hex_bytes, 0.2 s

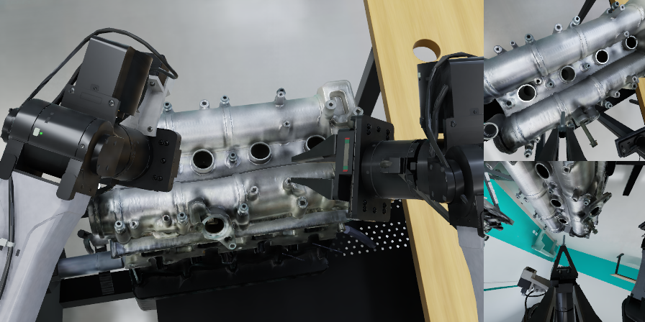R 77 623 291, -74 62 28, -6 35 -94, 19. L -88 692 333, 27 90 34, 95 -19 -26, 9. Camera 987, 1 90 44, 100 -1 0

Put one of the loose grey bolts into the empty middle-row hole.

800800800800800800C807F26FA8868AB742816FFF
